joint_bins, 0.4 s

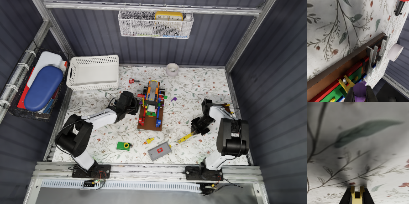R joints -4 99 53 -57 -16 53, 227 -269 14, -19 30 -94, -85 -53 1, 15. L joints -30 99 53 4 1 -105, 392 73 76, 63 -39 -67, 70 -7 71, 16. Camera -100 -15 981, 48 -1 -88, 2 -100 2

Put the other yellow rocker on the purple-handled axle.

133 109 138 114 126 111 22 128 128 128 128 128 128 0
